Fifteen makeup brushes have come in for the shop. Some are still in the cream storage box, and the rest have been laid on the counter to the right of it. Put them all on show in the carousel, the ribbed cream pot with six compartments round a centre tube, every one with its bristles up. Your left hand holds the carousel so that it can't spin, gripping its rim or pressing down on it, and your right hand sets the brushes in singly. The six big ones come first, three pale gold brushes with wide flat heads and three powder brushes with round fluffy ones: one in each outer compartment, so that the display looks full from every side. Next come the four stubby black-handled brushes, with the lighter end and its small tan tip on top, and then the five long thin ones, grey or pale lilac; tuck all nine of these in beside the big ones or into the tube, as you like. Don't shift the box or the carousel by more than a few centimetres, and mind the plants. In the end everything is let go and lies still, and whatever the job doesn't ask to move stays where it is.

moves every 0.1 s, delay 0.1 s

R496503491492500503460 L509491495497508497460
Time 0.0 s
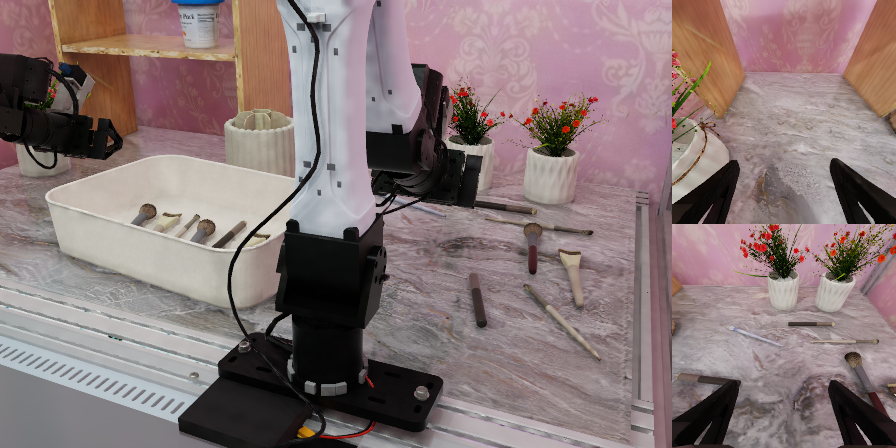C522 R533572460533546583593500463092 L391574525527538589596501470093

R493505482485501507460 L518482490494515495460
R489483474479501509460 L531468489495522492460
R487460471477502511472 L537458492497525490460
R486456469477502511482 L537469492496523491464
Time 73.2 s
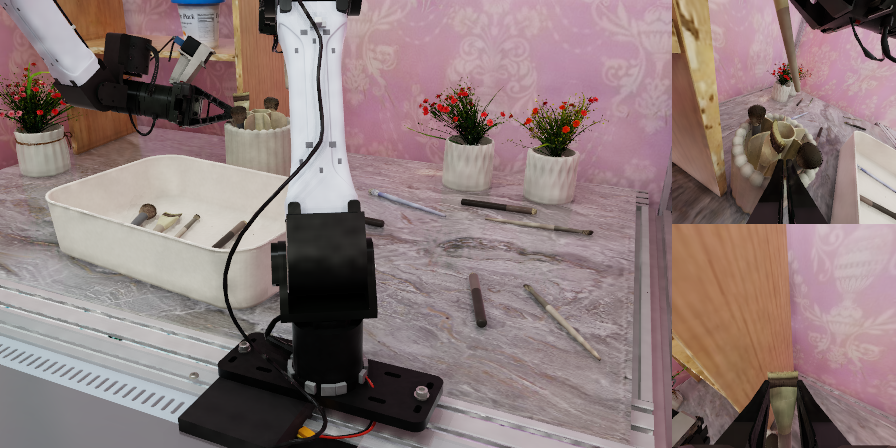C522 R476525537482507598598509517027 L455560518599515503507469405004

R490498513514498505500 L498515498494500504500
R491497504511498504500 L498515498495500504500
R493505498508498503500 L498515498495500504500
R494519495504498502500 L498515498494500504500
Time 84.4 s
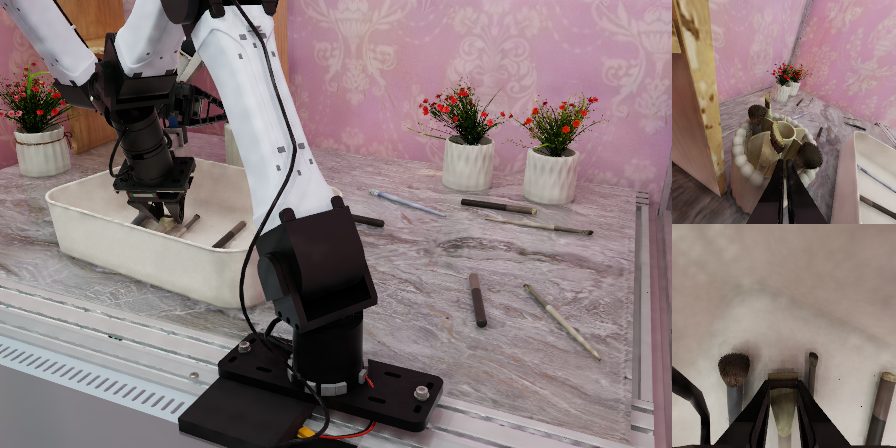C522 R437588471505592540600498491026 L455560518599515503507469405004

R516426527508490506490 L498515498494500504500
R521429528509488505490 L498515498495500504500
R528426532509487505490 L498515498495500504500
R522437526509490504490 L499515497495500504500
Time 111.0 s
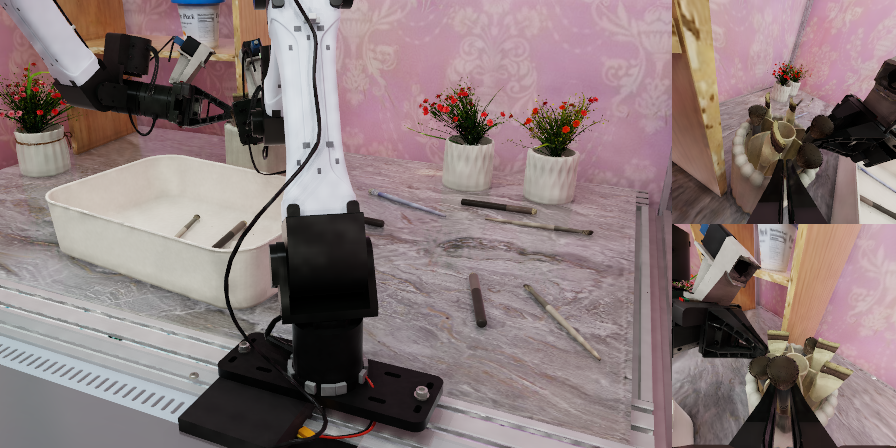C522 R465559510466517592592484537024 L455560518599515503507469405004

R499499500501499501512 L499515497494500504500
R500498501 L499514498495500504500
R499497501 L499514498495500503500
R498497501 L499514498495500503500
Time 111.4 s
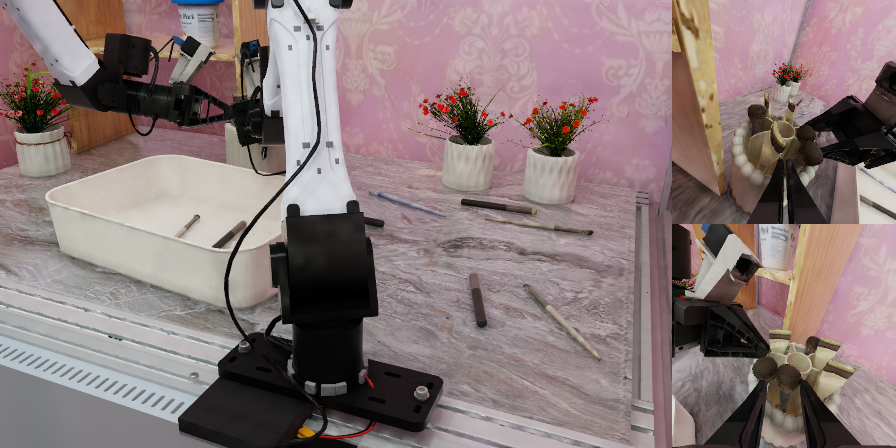C522 R464559509465517592591484537035 L455560518599515503507469405004

R501489495497501502500 L499514498495500503500
R503481490492502503500 L499514498495500503500
R504477481485505505500 L499514498495500503500
R505480474480508508500 L499514498495500503500
R505497467474510509500 L498514498495500503500
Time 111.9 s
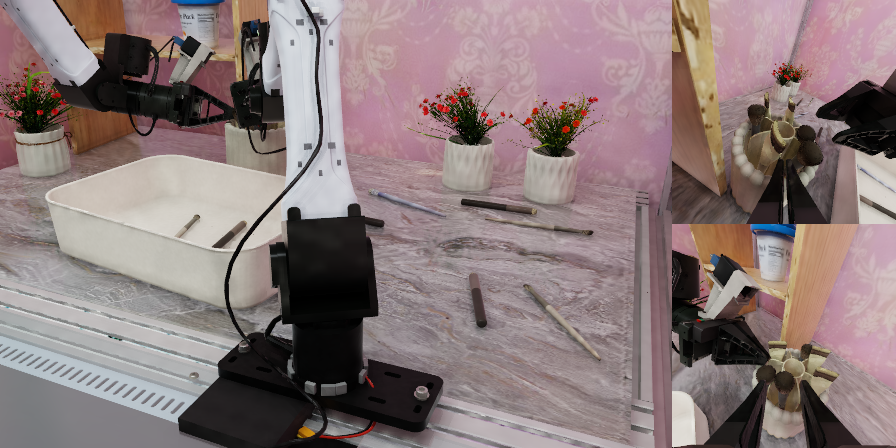C522 R466547506468520593593488535035 L455560518599515503507469405004

R502514461469510509500 L499514498495500503500
R500528457466511509500 L498514498495500503500
R500532455465512508500 L499514498495500503500
R500534453466514507500 L499514498495500503500
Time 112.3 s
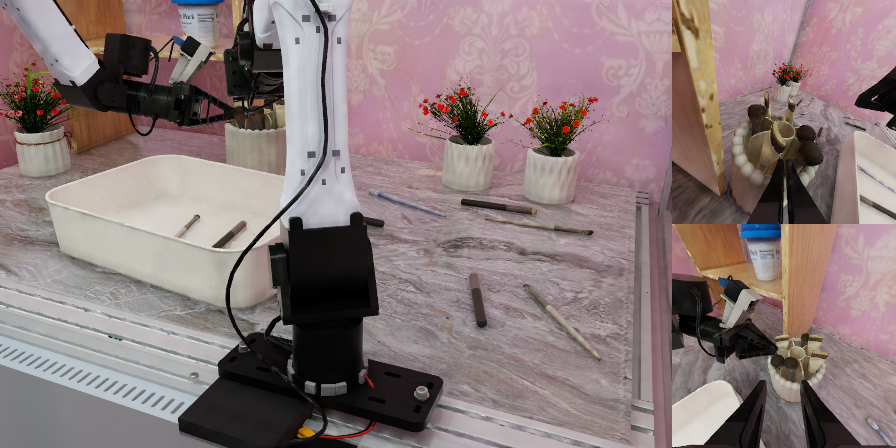C522 R465545494473538588596504528035 L455560518599515503507469405004

R501535453467515506500 L499514498495500503500
R502537455468516504490 L498514498495500503500
R503537456470516503490 L499514498495500503500
R503539460471517501495 L499514498495500503500
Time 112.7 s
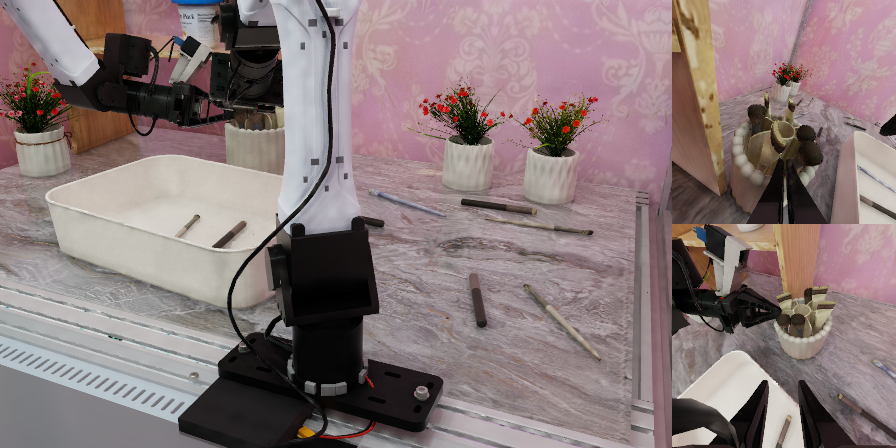C522 R464553481480561577598515513026 L455560518599515503507469405004

R502537464474518499500 L499514498495500503500
R502538471476519497500 L499514498495500503500
R503542475477520496500 L499514498495500503500
R505548480477520494500 L499514498495500503500
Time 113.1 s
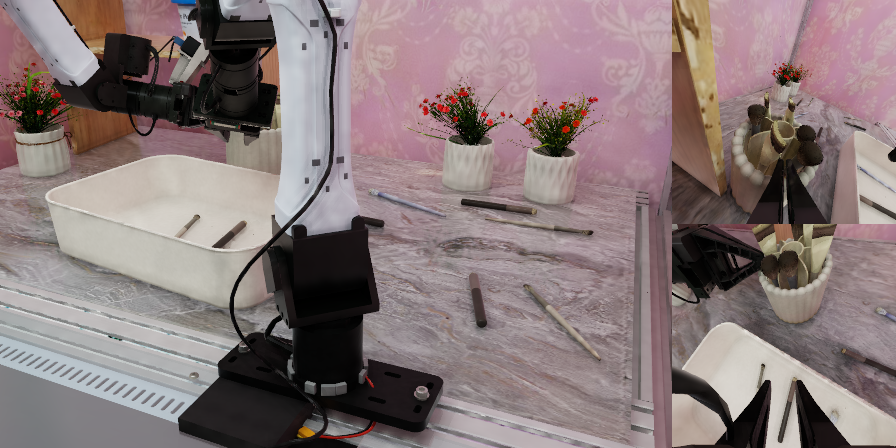C522 R462562472491576564599516495026 L455560518599515503507469405004

R507549483479519492500 L499514498495500503500
R507539487483516493500 L499514498495500503500
R506531491488513494500 L499514498495500503500
R505525494491510494500 L499514498495500503500
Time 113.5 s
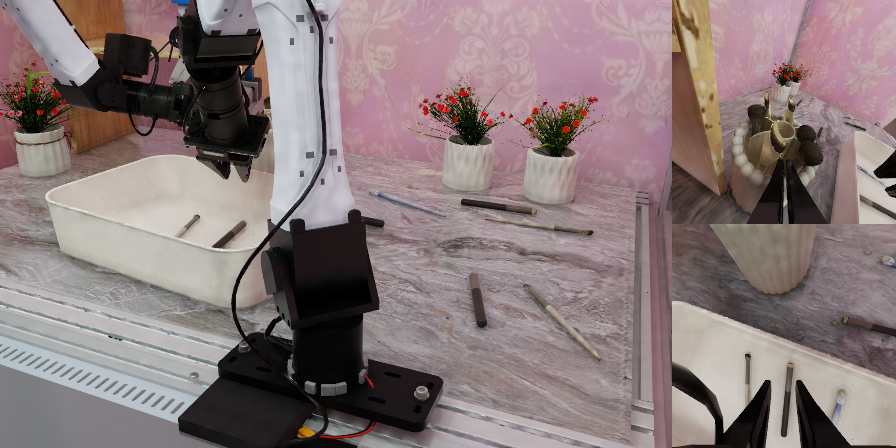C522 R462574468503586551597509479026 L455560518599515503507469405004

R503523496493508495500 L499514498495500503500
R502521497494506495500 L498514498495500503500
R502519497494505495500 L499514498495500503500
R502515498495505496500 L499514498495500503500
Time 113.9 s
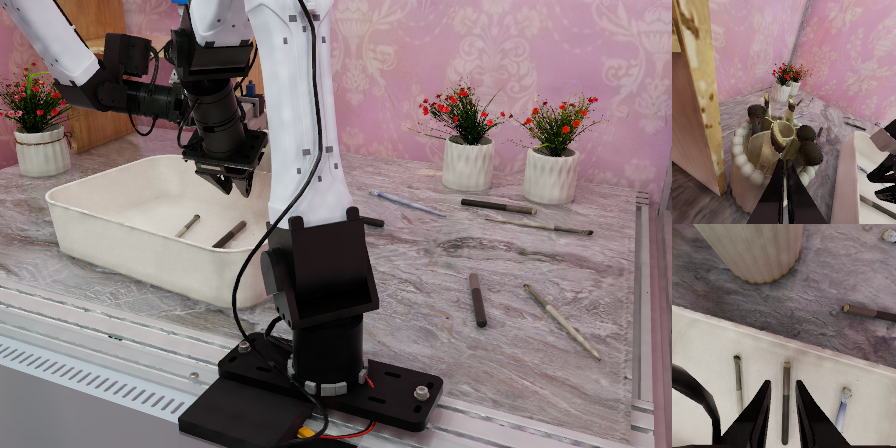C522 R462578468507588547597506475026 L455560518599515503507469405004

R502515497495504496500 L499514498495500503500
R502515496495503496500 L499514498495500503500
R502517495495502496500 L499514498495500503500
R502516496495502496500 L498514498495500503500
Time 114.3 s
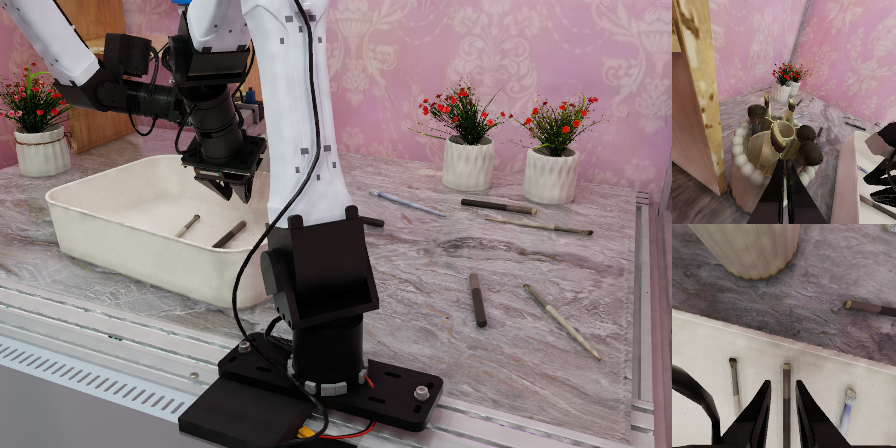C522 R462581468509589546596504472026 L455560518599515503507469405004

R503513496496502496500 L499514498495500503500
R503511497496502496500 L499514498495500503500
R503510497497501497500 L499514498495500503500
R502510497497501497500 L499514498495500503500
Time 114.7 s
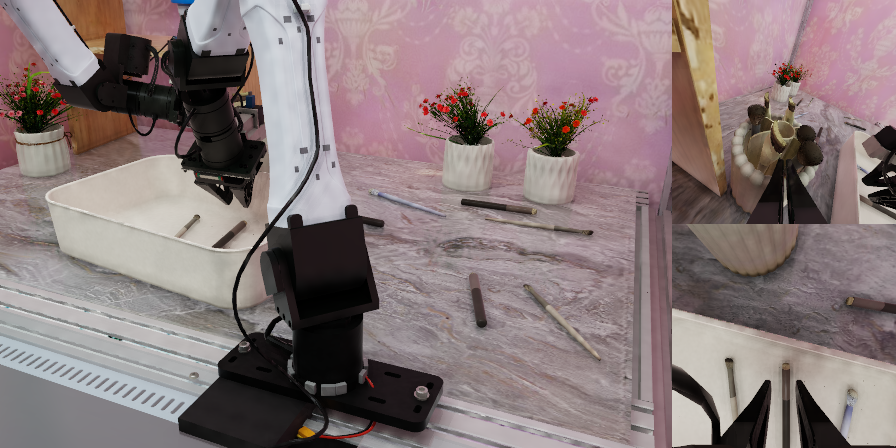C522 R462582467510589545596504472026 L455560518599515503507469405004

R502509497497501497500 L499514498495500503500
R502508497497501497500 L499514498495500503500
R502504498498501498500 L498514498495500503500
L499514498495500503500
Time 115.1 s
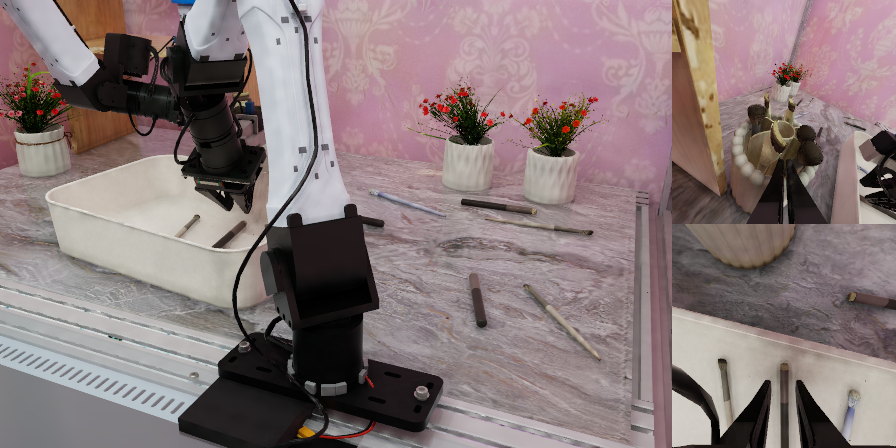C522 R463584467512590543596501471026 L455560518599515503507469405004

L499514498495500503500
L499514498495500503500
L498514498495500503500
L499514498495500503500
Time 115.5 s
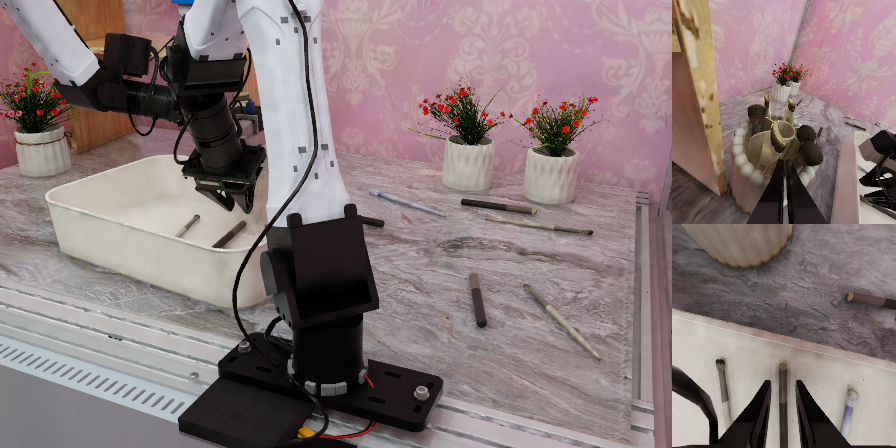C522 R463584467513590543596500471026 L455560518599515503507469405004

L499514498495500503500
L498514498495500503500
R499505501 L498514498495500503500
R498509503501499501500 L499514498495500503500
R498515503 L499514498495500503500
R498518502 L499514498495500503500
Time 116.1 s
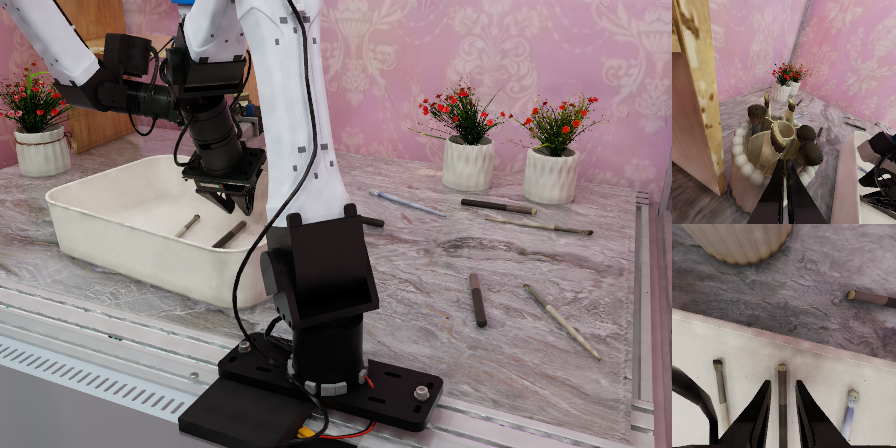C522 R463585467513590543596500471026 L455560518599515503507469405004

R500519499500499500500 L499514498495500503500
R501519497 L499514498495500503500
R501514498 L499514498495500503500
R501511498 L499514498495500503500
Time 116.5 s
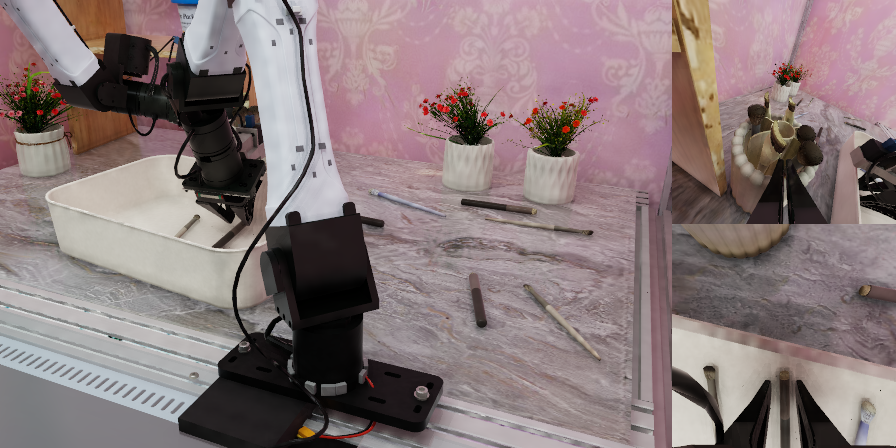C522 R463589467513590542596500471026 L455560518599515503507469405004

R501507498 L499514498495500503500
R501507497 L499514498495500503500
R502507496 L499514498495500503500
R502507496 L499514498495500503500
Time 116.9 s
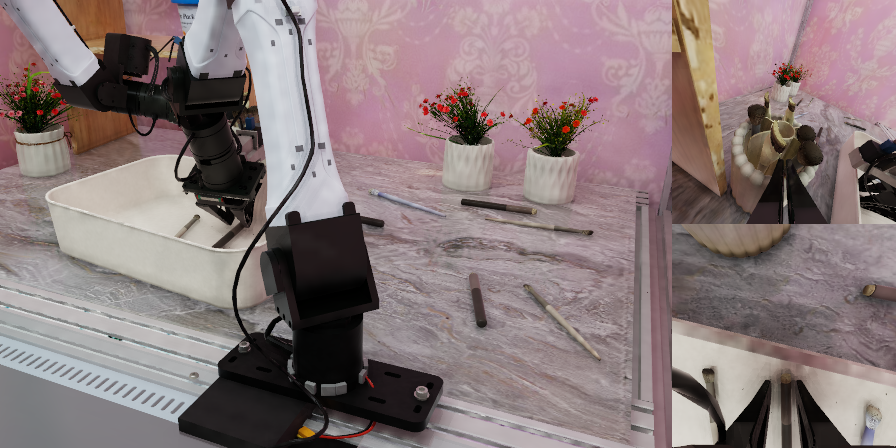C522 R462590468512589543596501471026 L455560518599515503507469405004

R502507496 L499514498495500503500
R502506496 L499514498495500503500
R502505497499499500480 L499514498495500503500
R501503498499499500480 L499514498495500503500
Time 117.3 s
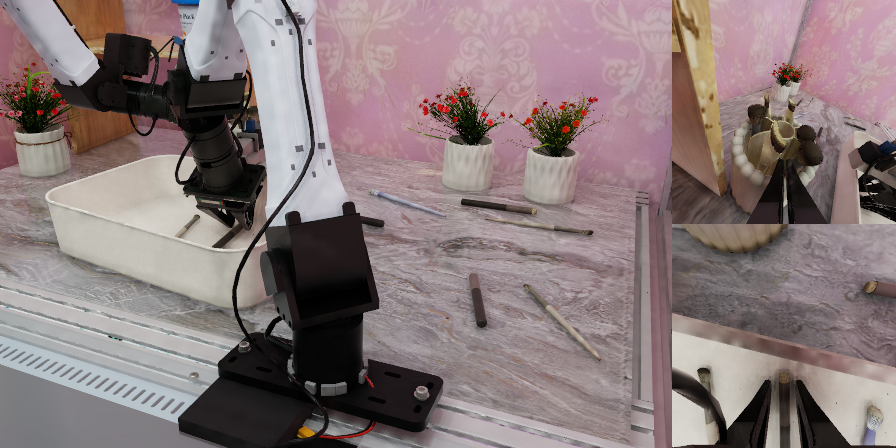C522 R463591467512589543596501471020 L455560518599515503507469405004

R501504497499499500492 L499514498495500503500
R501503497 L499514498495500503500
R501503497 L499514498495500503500
R501503496 L499514498495500504500
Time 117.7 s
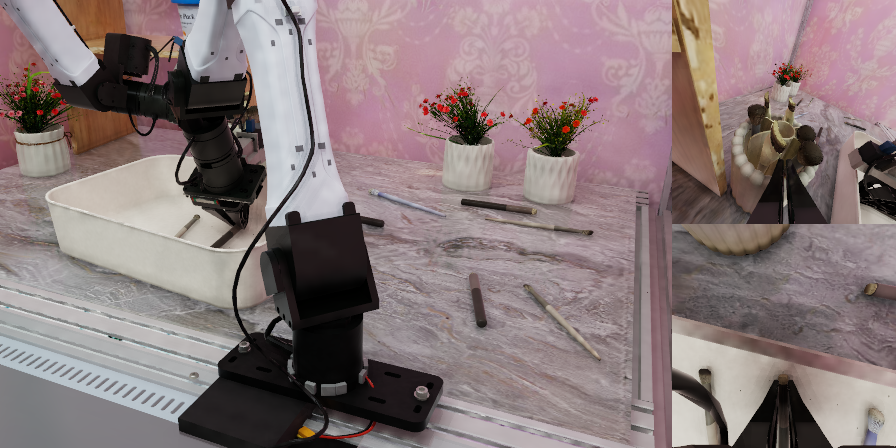C522 R463591468512589544596501471010 L455560518599515503507469405004

R501486495497496500491 L499514498495500503500
R502469494496494499491 L499514498495500503500
R504447502498489501504 L499514498495500503500
R503425514502486503500 L499514498495500503500
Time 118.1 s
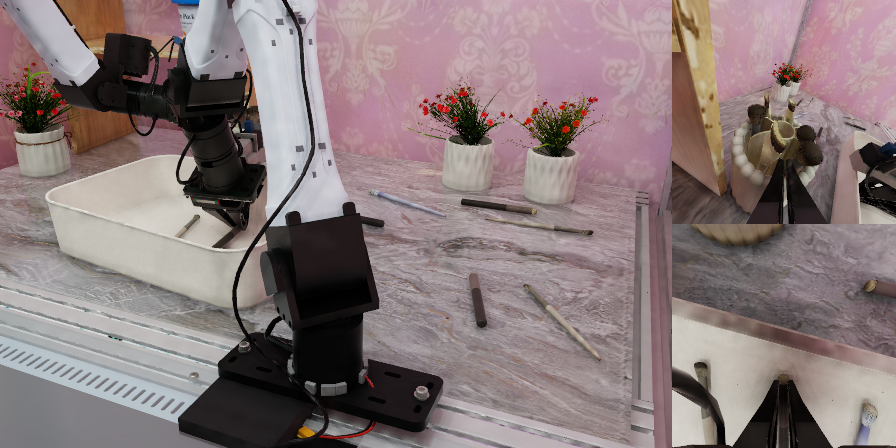C522 R463589465512591539597498476010 L455560518599515503507469405004

R505413531508484505490 L499514498495500503500
R507413536509483505491 L499514498495500503500
R509422535509481503504 L498514498495500503500
R510427534509480502500 L499514498495500503500
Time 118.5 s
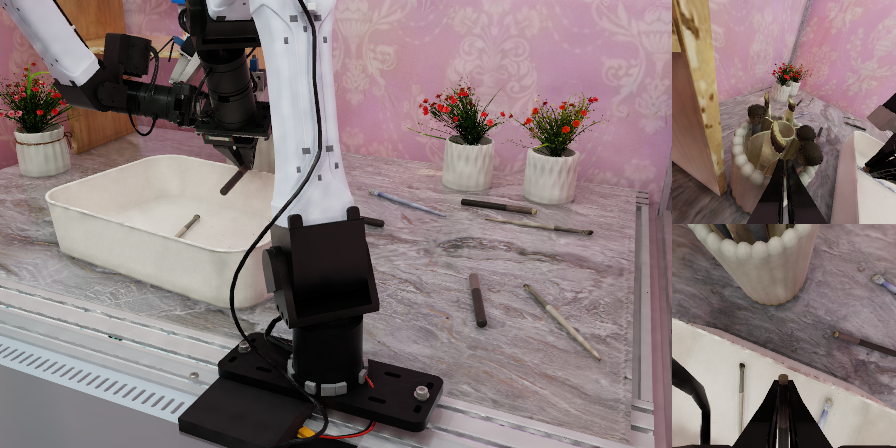C522 R466565478502587549599504489010 L455560518599515503507469405004

R511429536510479500490 L499514498495500503500
R511429540512479500491 L499514498495500503500
R511436544512479498504 L499514498495500503500
R512446545511480497500 L499514498495500503500
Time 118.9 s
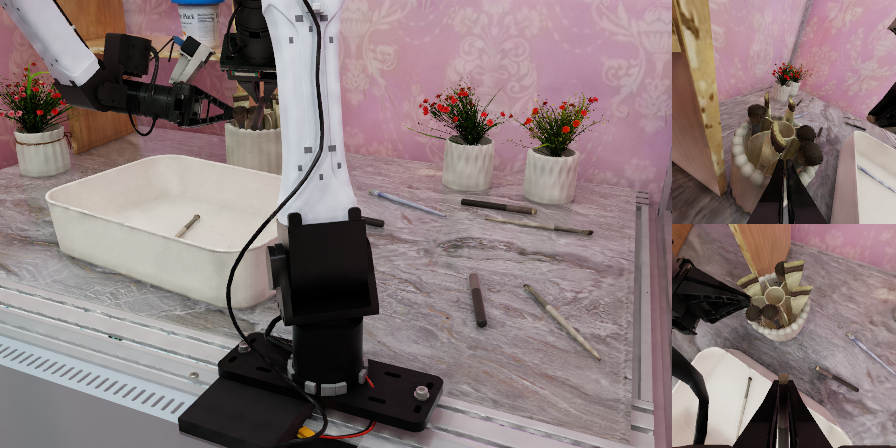C522 R471546490494581558600505503010 L455560518599515503507469405004

R510459540510483497490 L499514498495500503500
R509466533509486497491 L499514498495500503500
R503477518506490498504 L499514498495500503500
R499483508504493500500 L499514498495500503500
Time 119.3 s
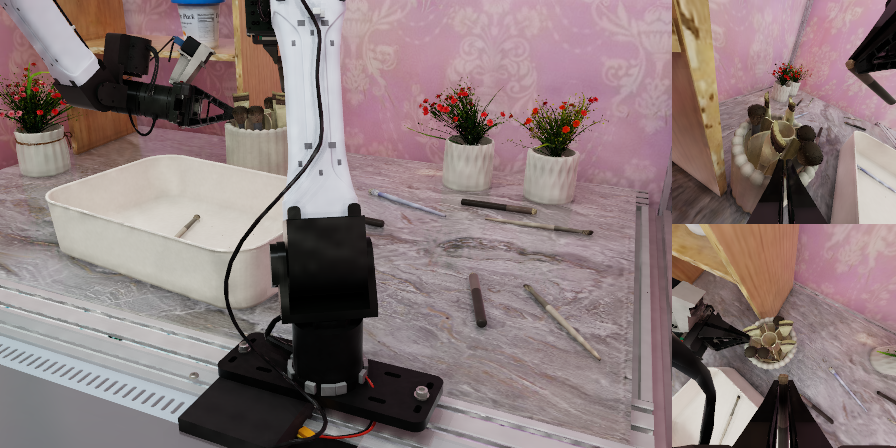C522 R477535505489575565598500517010 L455560518599515503507469405004

R496487501502495501490 L499514498495500503500
R497487501502497501491 L499514498495500503500
R498487502503498501491 L499514498495500503500
R498486503503498502491 L499514498495500503500
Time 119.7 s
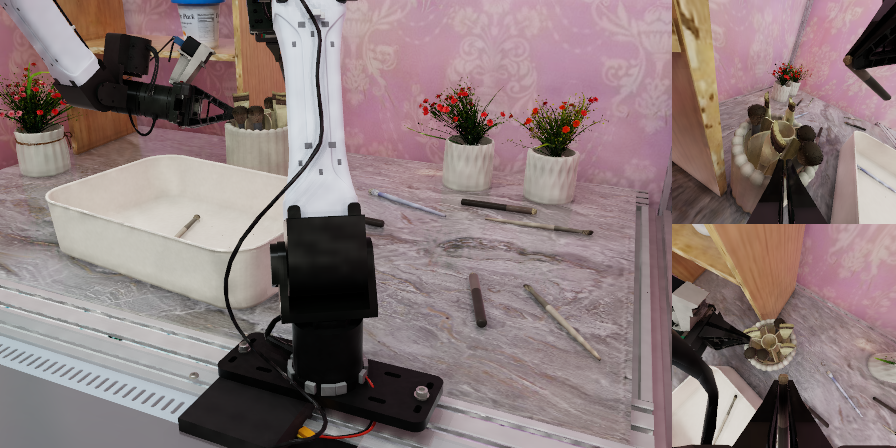C522 R476535505487576564598499520010 L455560518599515503507469405004

R498487503503499502504 L499514498495500503500
R499490502 L499514498495500503500
R500496501501500500490 L499514498495500503500
L499514498495500503500
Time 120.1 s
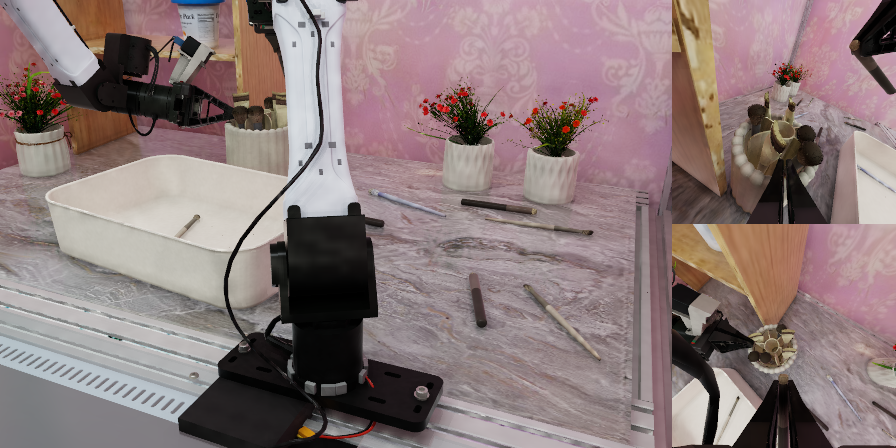C522 R476532505486574566598500522010 L455560518599515503507469405004

L499514498495500503500
L499514498495500503500
L499514498495500503500
R498492510509501501509 L499514498495500503500
R495484519517501503500 L499514498495500503500
R492480526524501504500 L499514498495500503500
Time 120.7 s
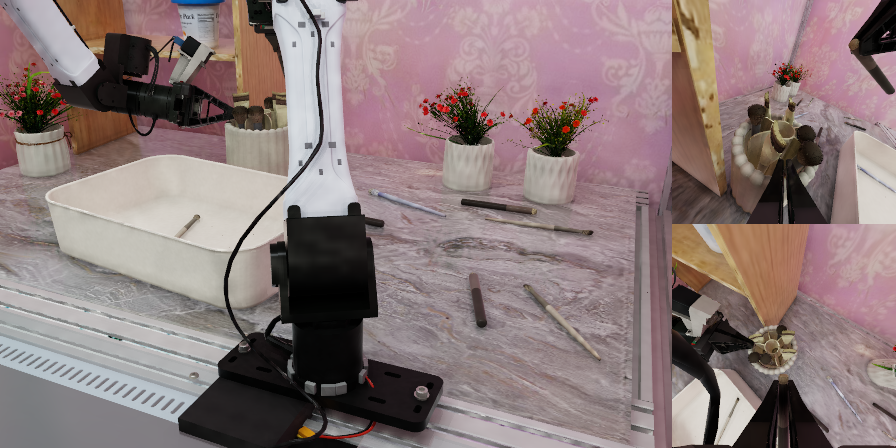C522 R475533507485572568598500522010 L455560518599515503507469405004

R490470527530501505500 L499514498495500503500
R488458529535501506500 L499514498495500503500
R487450530538501507500 L499514498495500503500
R484449530539501508500 L499514498495500503500
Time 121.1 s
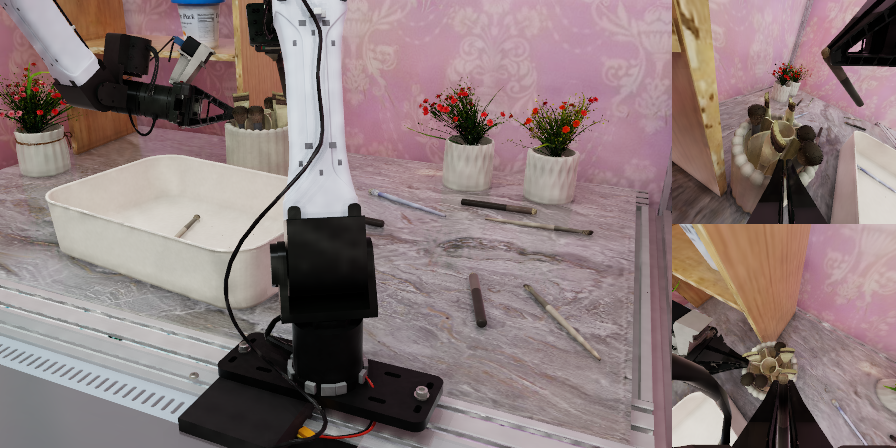C522 R474535515483556581598498522010 L455560518599515503507469405004

R483451528539501509500 L499514498495500504500
R484453526539501510500 L499514498495500503500
R485456526538501510500 L499514498495500503500
R485466527535501510500 L499514498495500503500
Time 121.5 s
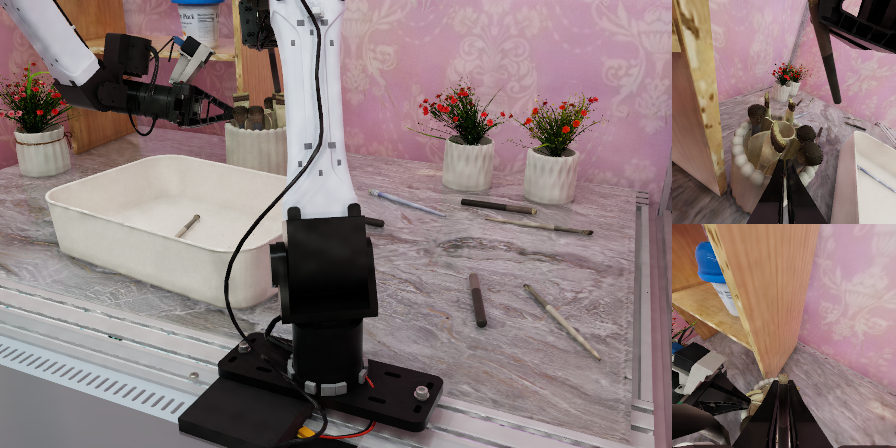C522 R470526523480526594598497522010 L455560518599515503507469405004

R484479526532501510500 L499514498495500503500
R485493521524501509500 L499514498495500503500
R486497517519501507500 L499514498495500503500
R491497508514501506500 L499514498495500503500
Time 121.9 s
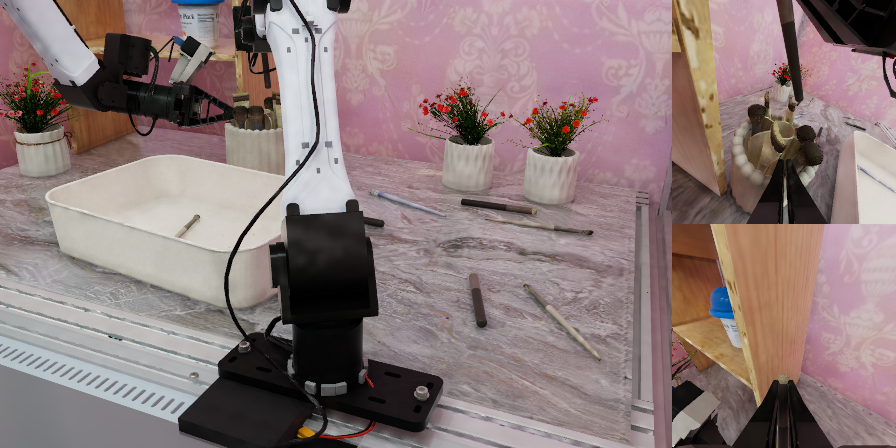C522 R465528532479504598598497521010 L455560518599515503507469405004

R495493501511501505500 L499514498495500503500
R498492497509501505500 L499514498495500503500
R498498494507501504500 L499514498495500503500
R498510494504501504500 L499514498495500503500
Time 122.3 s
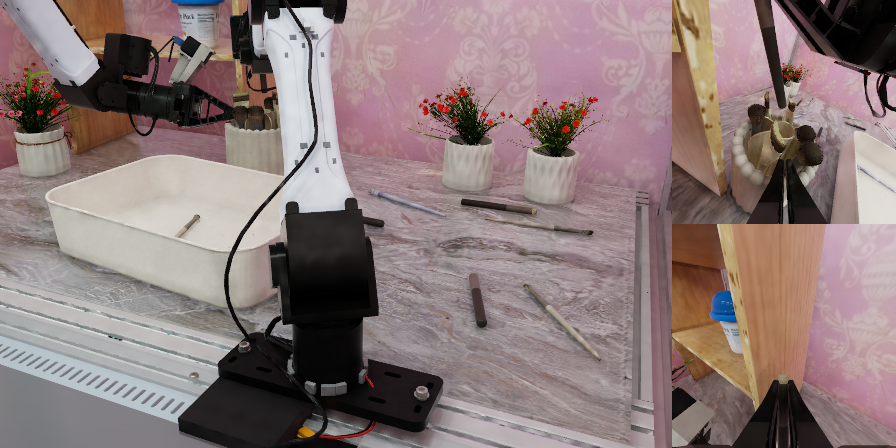C522 R465527533479496598598497521010 L455560518599515503507469405004

R498515494502501503500 L499514498495500503500
R498516494502500503500 L499514498495500503500
R498518494501500503500 L499514498495500503500
R498518493502500503500 L499514498495500503500
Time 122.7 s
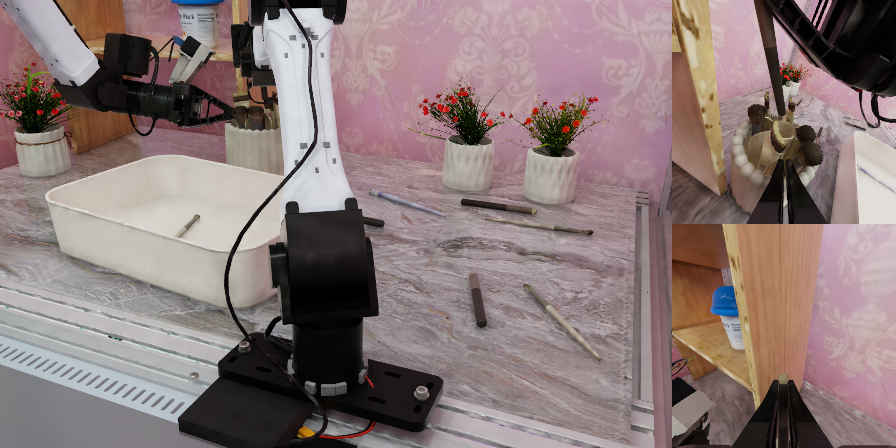C522 R465531531479495598598497521010 L455560518599515503507469405004

R498519493502500503500 L499514498495500503500
R498525492501500503500 L499514498495500503500
R499531492500500503500 L499514498495500503500
R499535491494500501500 L499514498495500503500
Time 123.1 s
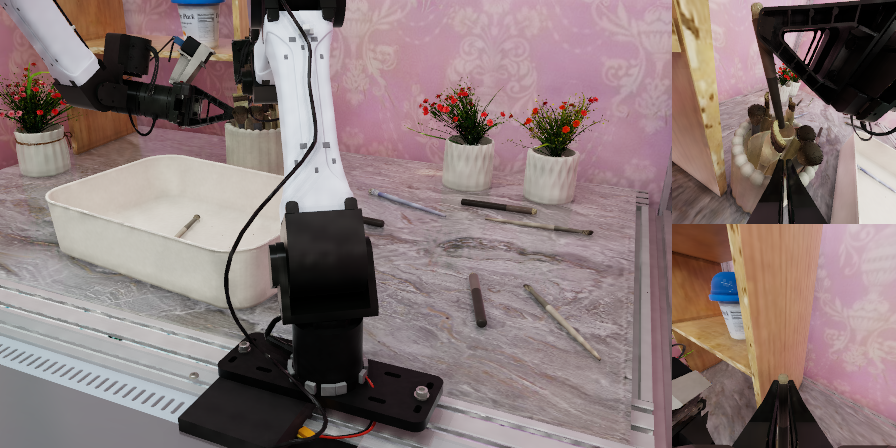C522 R465538530479496598598497521010 L455560518599515503507469405004

R499537490489501500500 L499514498495500503500
R499529490484501499500 L499514498495500503500
R500527490479501498500 L499514498495500503500
R502526488475501496500 L499514498495500503500
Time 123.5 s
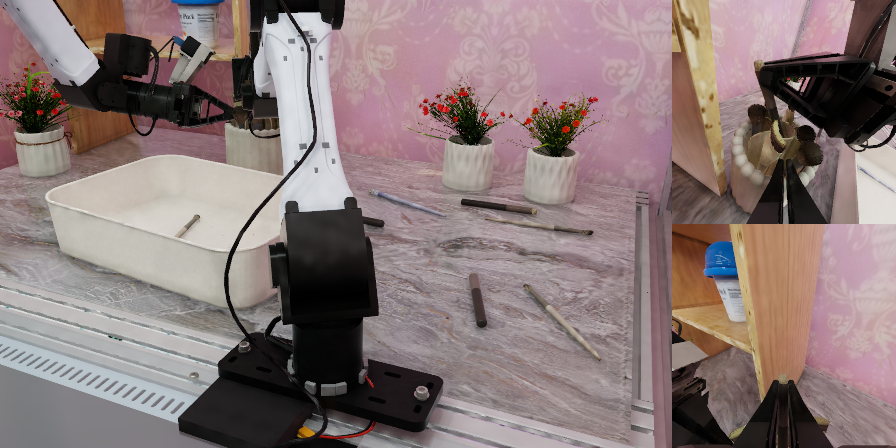C522 R465544528478504598598499522010 L455560518599515503507469405004

R503528487472501495500 L499514498495500503500
R503531486471501495500 L499514498495500503500
R502534485470501495500 L499514498495500503500
R502537483469501494500 L499514498495500503500
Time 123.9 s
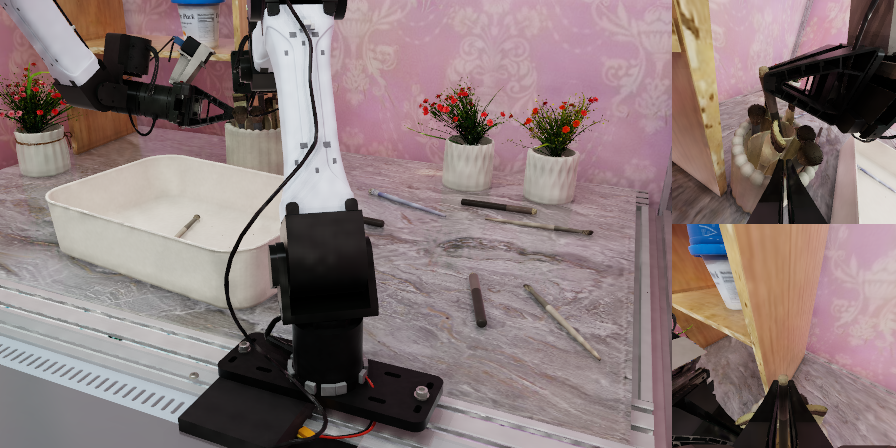C522 R465545527478522595598499522010 L455560518599515503507469405004

R503540480467501494500 L499514498495500503500
R503542478467502494500 L499514498495500503500
R504544476468502494500 L499514498495500503500
R504545476471502494500 L499514498495500503500
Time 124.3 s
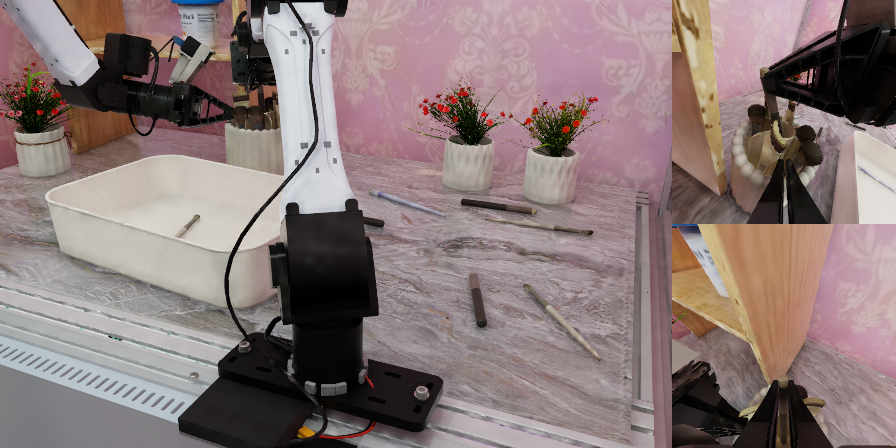C522 R465546527480539590598500522010 L455560518599515503507469405004

R505545477471502494500 L499514498495500503500
R505542479472502494500 L499514498495500503500
R503532485478502496500 L499514498495500503500
R502524488483501497500 L499514498495500503500
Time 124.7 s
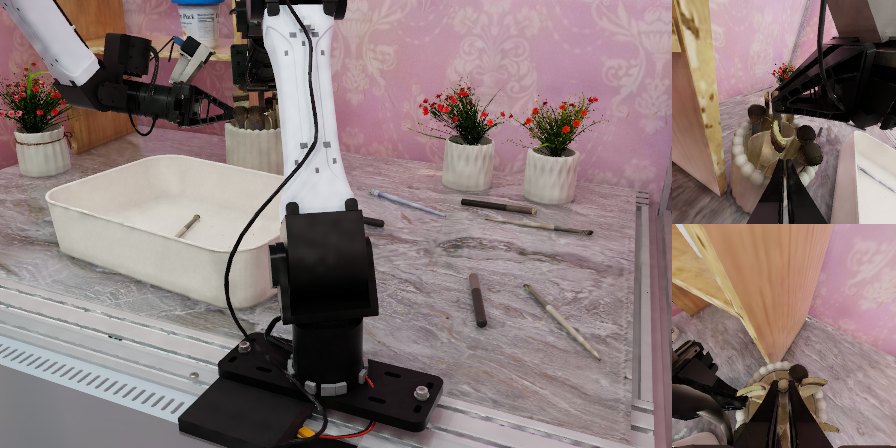C522 R466551524482557580598500522010 L455560518599515503507469405004

R502522489487501498500 L499514498495500503500
R501520491490501498500 L499514498495500503500
R500518492493501499500 L499514498495500503500
R500514494495501499500 L499514498495500503500
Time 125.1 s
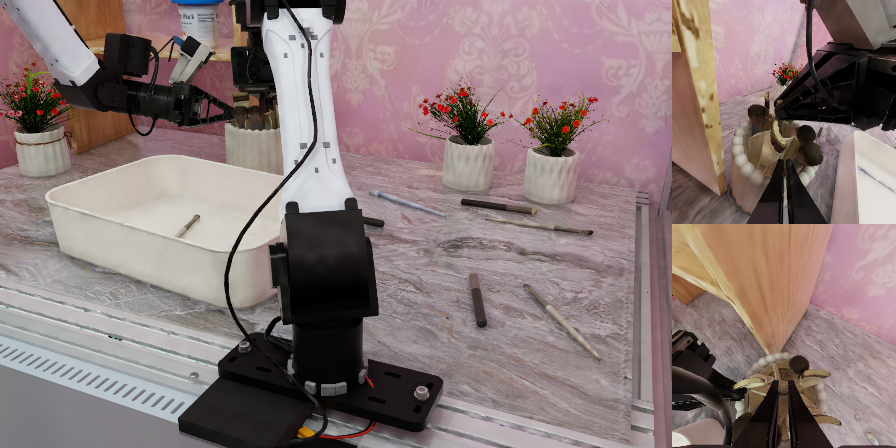C522 R466554522483563575598500522010 L455560518599515503507469405004

R500511496496501499500 L499514498495500503500
R500511496496501499500 L499514498495500503500
R500510497497501499500 L499514498495500503500
R500506498 L499514498495500503500
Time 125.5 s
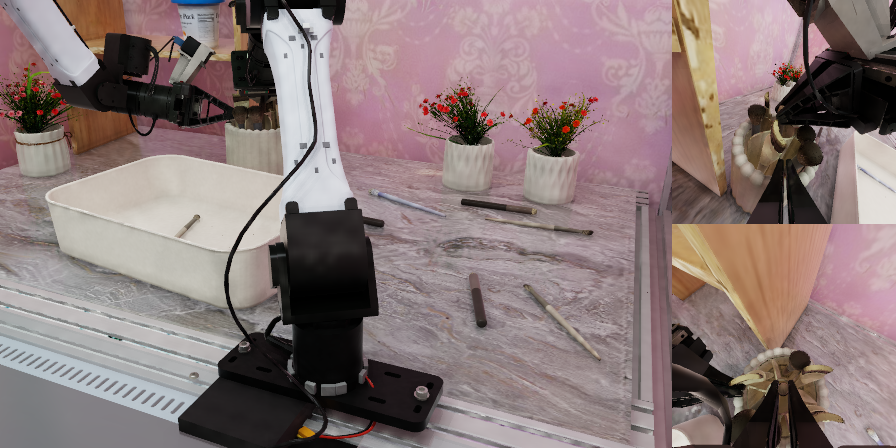C522 R466556521483566574598500522010 L455560518599515503507469405004

R500502499 L499514498495500503500
L499514498495500503500
L499514498495500503500
L499514498495500503500
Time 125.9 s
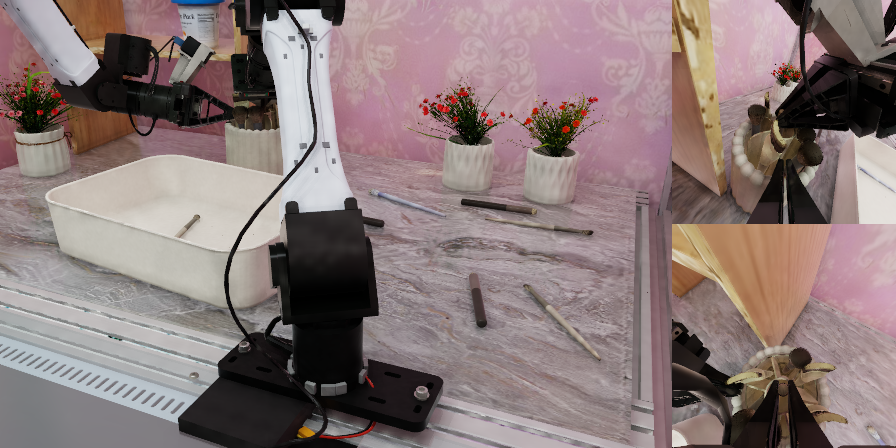C522 R466556521484566573598500521010 L455560518599515503507469405004

L498514498495500503500
L499514498495500503500
R500500500500501501514 L499514498495500503500
R500500500500500500509 L499514498495500503500
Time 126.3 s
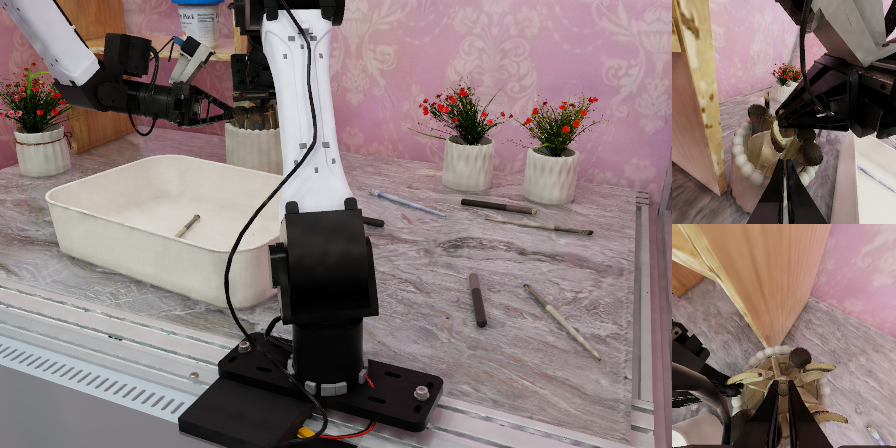C522 R466556521484566573598500521016 L455560518599515503507469405004

L499514498495500503500
L499514498495500503500
L499514498495500503500
L499514498495500503500
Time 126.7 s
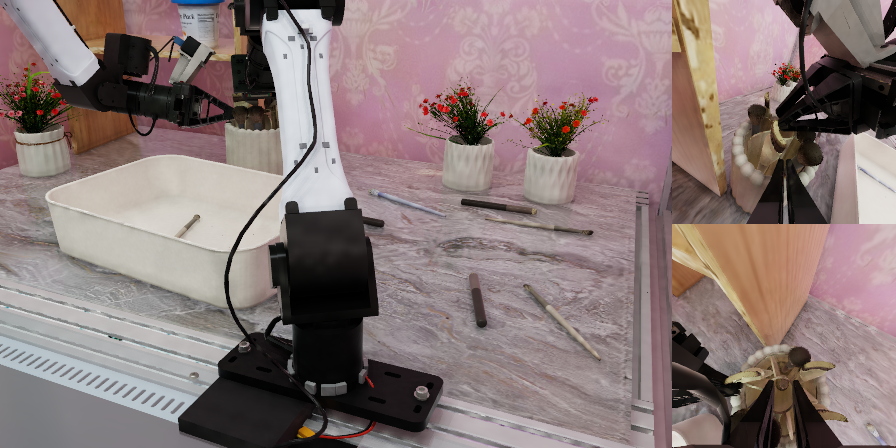C522 R467557521485566573598500521020 L455560518599515503507469405004

L499514498495500503500
R501485495499501501500 L499514498495500503500
R503471489497502501500 L499514498495500503500
R512463484496506504500 L499514498495500503500
R520455481497511506500 L499514498495500503500
R531459480498516508500 L499514498495500503500
R540465480498520509500 L499514498495500503500
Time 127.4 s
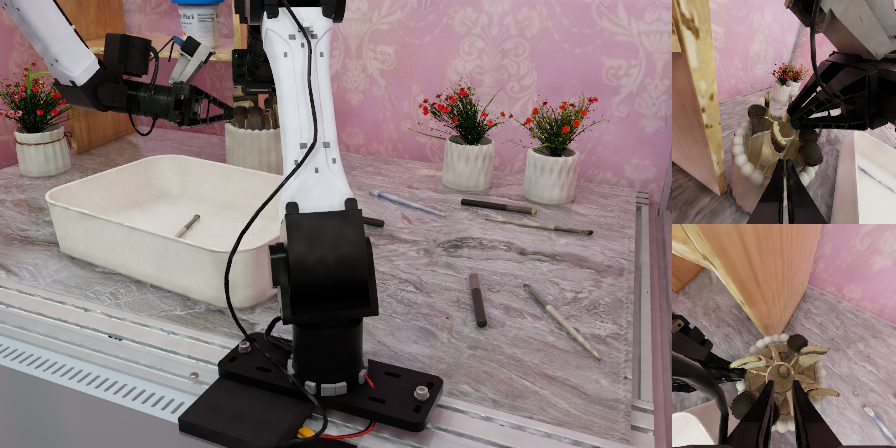C522 R468554517486572569599504516020 L455560518599515503507469405004

R548478480497523510500 L499514498495500503500
R550491479495525510500 L499514498495500503500
R548497479494525509500 L499514498495500503500
R546496480495525509500 L499514498495500503500
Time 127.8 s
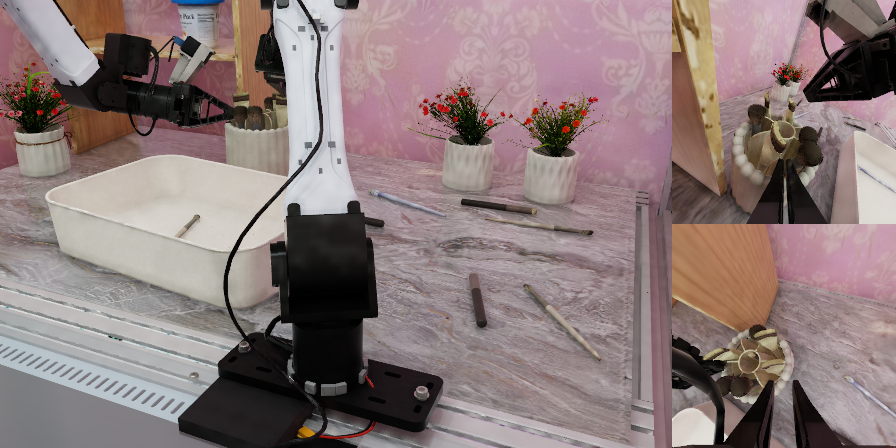C522 R483552511496575566599513491020 L455560518599515503507469405004

R545493481496525509506 L499514498495500503500
R546491481497525509506 L499514498495500503500
R547491482498526508500 L499514498495500503500
R546493482498526508500 L499514498495500503500
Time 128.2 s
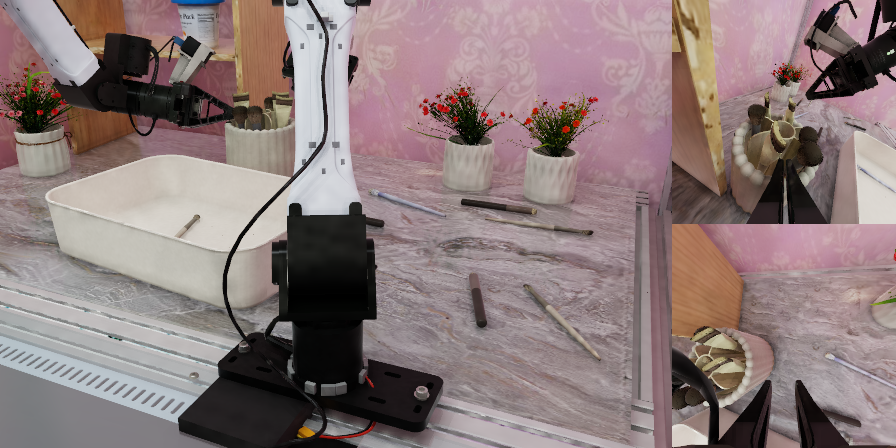C522 R496556506505580560592519466025 L455560518599515503507469405004

R546495482498527508500 L499514498495500503500
R546495482498527507500 L499514498495500503500
R546496481498527507500 L499514498495500503500
R546498481498527507500 L499514498495500503500
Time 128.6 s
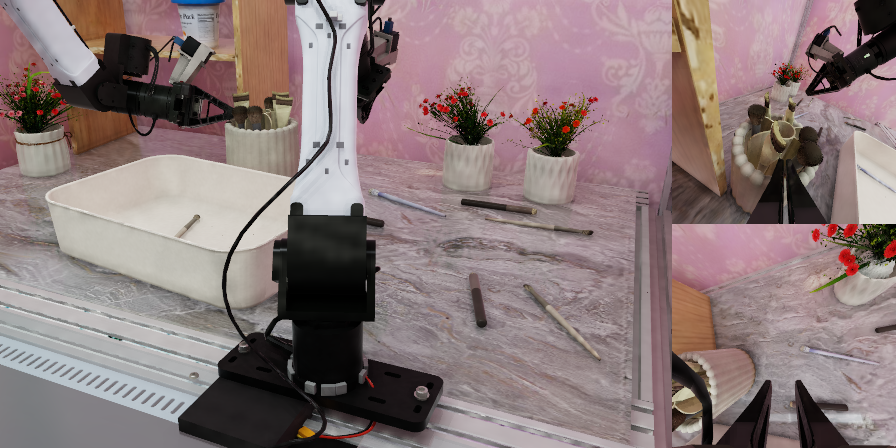C522 R510559502514583554579524443025 L455560518599515503507469405004

R545501481498527506500 L499514498495500503500
R545504481497528506500 L499514498495500503500
R545507482497528506500 L499514498495500503500
R546510482496528506500 L499514498495500503500
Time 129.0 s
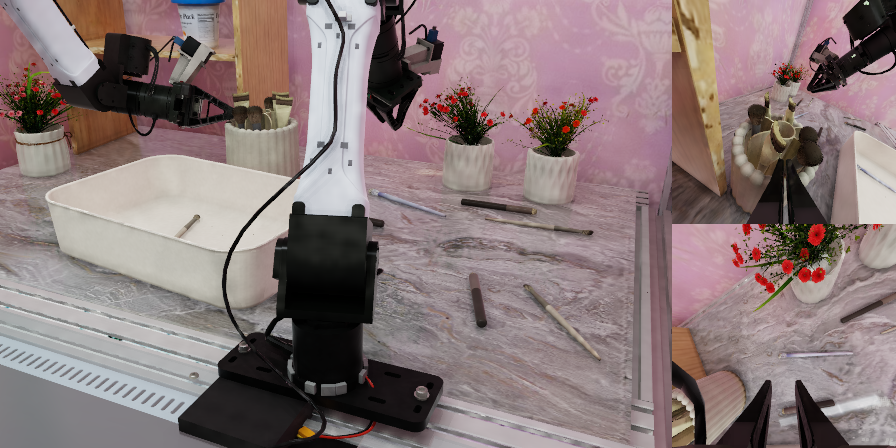C522 R523560497521586547559527424025 L455560518599515503507469405004

R546513484496528505500 L499514498495500503500
R546512486496528505500 L499515498495500504500
R545511486497528504500 L499514498495500503500
R546510486498528504500 L499514498495500503500
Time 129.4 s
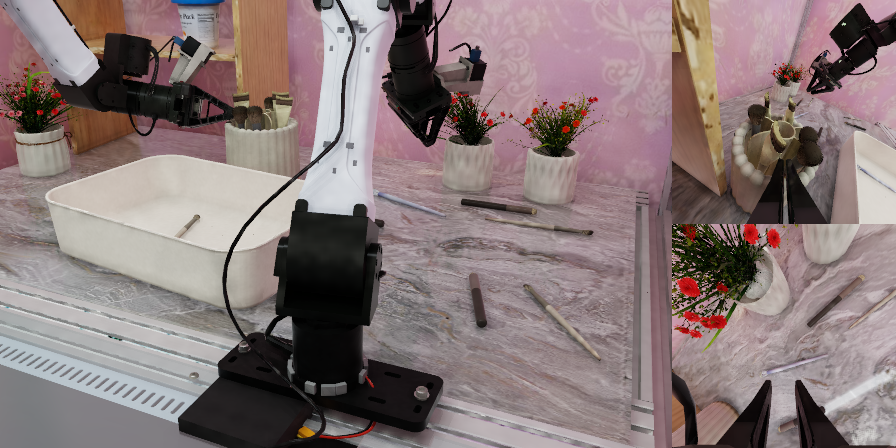C522 R536566493527589537535527410025 L455560518599515503507469405004

R546511485497528503500 L499514498495500503500
R546512485497528503500 L499514498495500503500
R545513485497528503500 L499514498495500503500
R544514484497528503500 L499514498495500503500
